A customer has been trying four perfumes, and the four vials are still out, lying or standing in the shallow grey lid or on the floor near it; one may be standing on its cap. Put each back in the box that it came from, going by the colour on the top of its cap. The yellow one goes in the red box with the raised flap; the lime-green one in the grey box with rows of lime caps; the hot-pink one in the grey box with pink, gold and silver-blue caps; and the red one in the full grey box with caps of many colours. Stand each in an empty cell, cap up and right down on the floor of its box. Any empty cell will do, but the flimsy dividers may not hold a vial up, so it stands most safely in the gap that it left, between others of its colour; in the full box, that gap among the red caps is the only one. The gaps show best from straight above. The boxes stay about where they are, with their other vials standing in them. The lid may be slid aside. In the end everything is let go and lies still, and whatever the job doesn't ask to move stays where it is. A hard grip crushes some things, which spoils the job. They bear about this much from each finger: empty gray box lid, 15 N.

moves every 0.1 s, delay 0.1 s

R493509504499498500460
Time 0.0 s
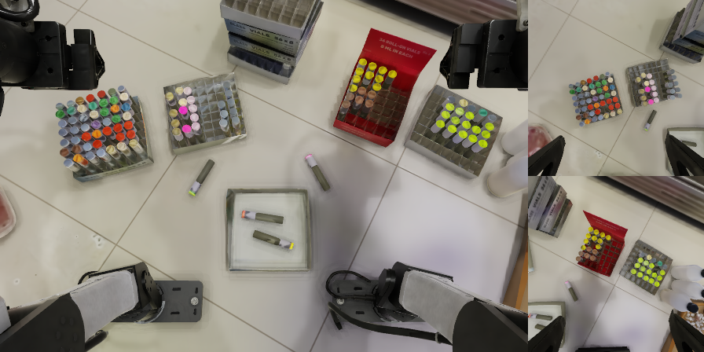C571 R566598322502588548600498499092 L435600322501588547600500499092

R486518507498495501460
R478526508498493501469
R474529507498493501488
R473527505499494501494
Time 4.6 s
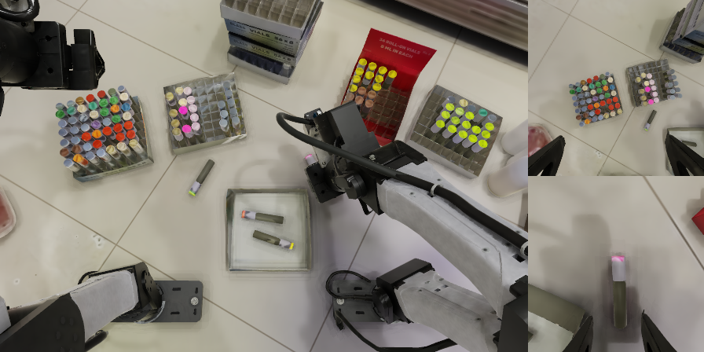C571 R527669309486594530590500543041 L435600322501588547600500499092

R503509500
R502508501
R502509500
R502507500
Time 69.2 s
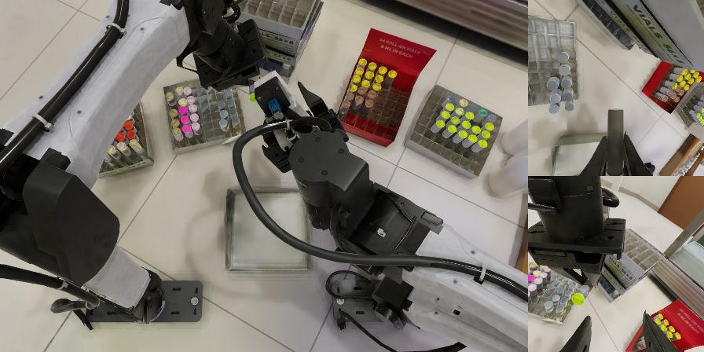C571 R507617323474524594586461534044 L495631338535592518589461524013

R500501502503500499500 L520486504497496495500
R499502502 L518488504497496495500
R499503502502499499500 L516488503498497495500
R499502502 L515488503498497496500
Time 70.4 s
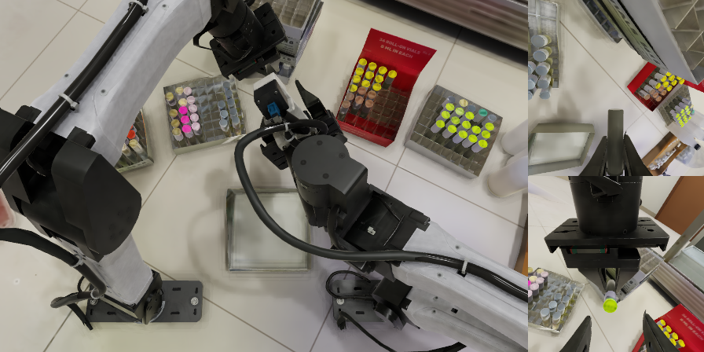C571 R506618325473520594586461533044 L502628340539591513584459535013

L506494501
R500498500 L504497500
R501498500 L502499500
hold
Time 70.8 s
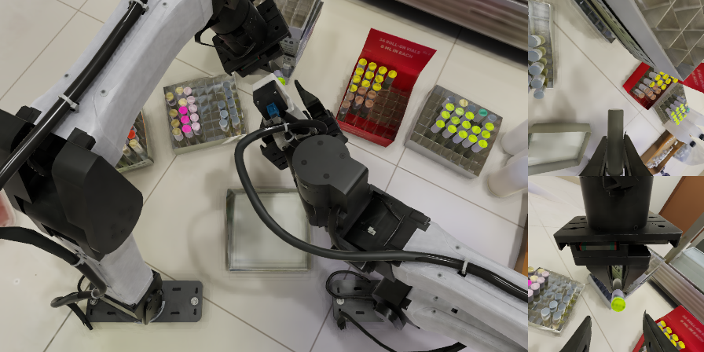C571 R506618325473520594586460533044 L503626340540591514584458535013

hold
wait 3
R499501503
R498502507
R497504510
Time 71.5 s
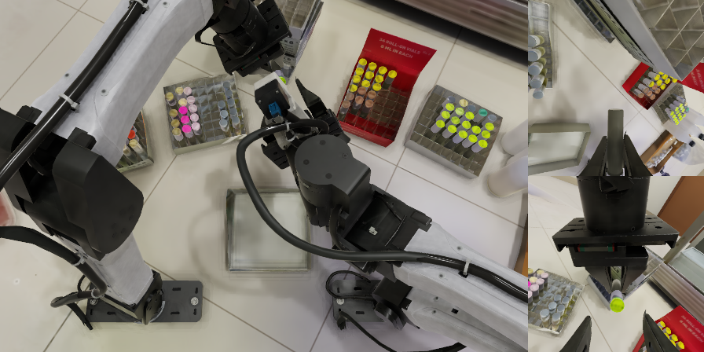C571 R506617325473519594586461533044 L503626340540590514584458535013

R496508511
R496507511
R496506507
R496506507
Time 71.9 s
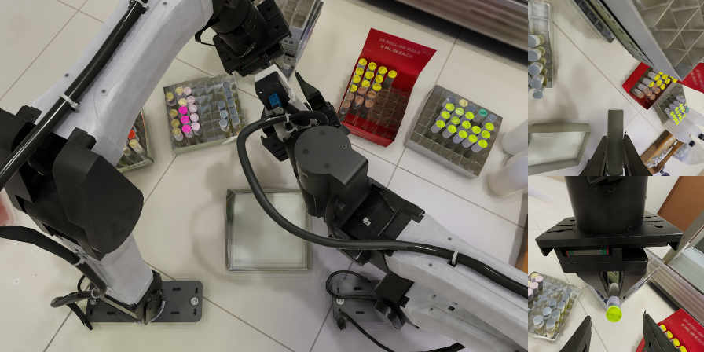C571 R506619328473519595586461532044 L503626340540590514584457534013

R496505507
R496507509
R496506508
R497505505
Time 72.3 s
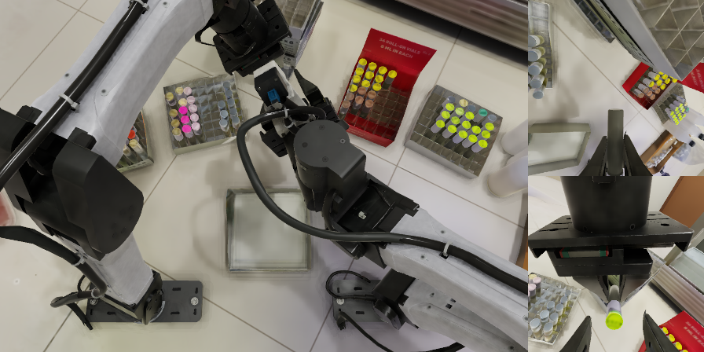C571 R505620330473519595586461532044 L503626340540590514584457534013

R497503503
R497502502
R497502502
R498502502
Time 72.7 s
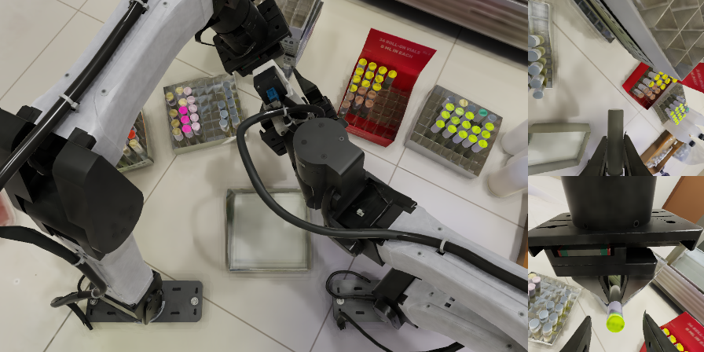C571 R505620331473519594586461533044 L503626340540590514584457534013

R498501501
R499499501
R499498501
R499498501
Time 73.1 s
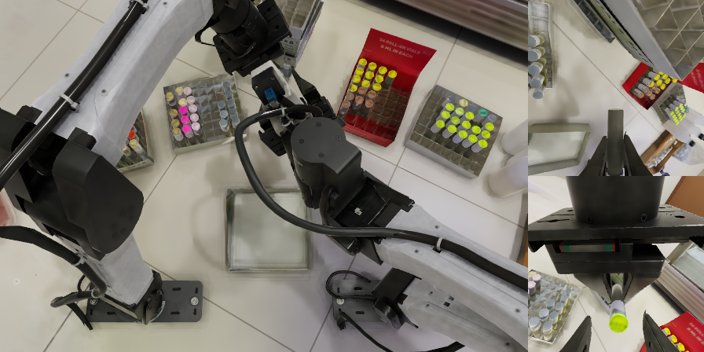C571 R505621331473520594586460533044 L503626340540590514584457534013

R499497501
R499497501
R499497500
R499497500
R499496501
R499495501
R499494501
R499494501
R500495501
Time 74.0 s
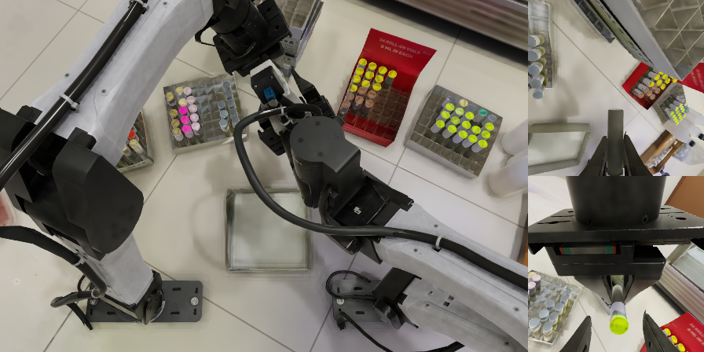C571 R505621331473520594586461533044 L503626340540590514584458534013

R500497501
R500498500
R500498500
R500498500
R500498500
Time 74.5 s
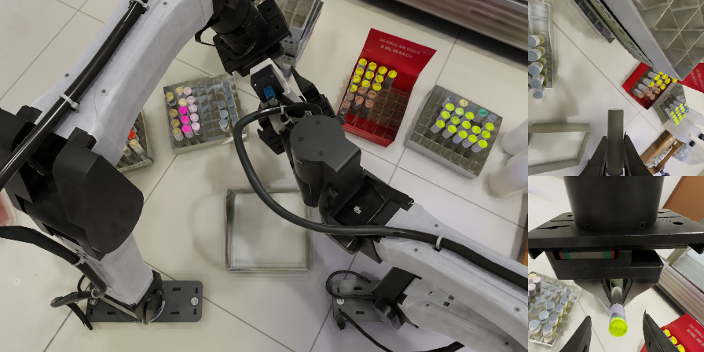C571 R504620331473519594586461533044 L503626340540590514584458534013

hold
hold
hold
R500499500501500500465
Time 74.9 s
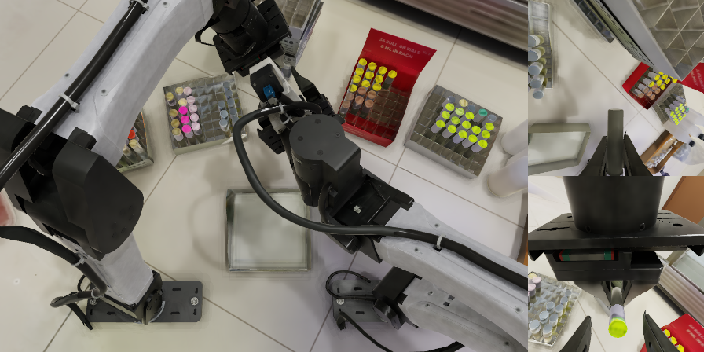C571 R504620331473520594586461533044 L503626340540590514584458534013

R500499500501500500465
R500499500500500500484
hold
hold
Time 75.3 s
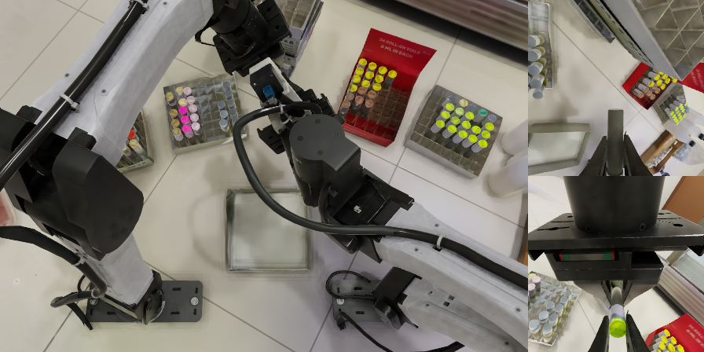C571 R504620331473520594586460533013 L503626340540590514584458534013

hold
R500499500501500500505
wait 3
L500500499500500500538
L500501500500499500538
L500501500500499500520
R500502499
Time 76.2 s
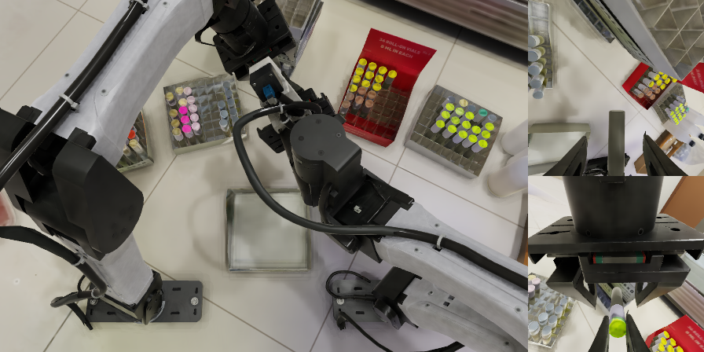C571 R504620331473519594586460533013 L504626340540590514584457534050

R501502500
R501502500
R502497489 L499499499
R503492479 L498498499
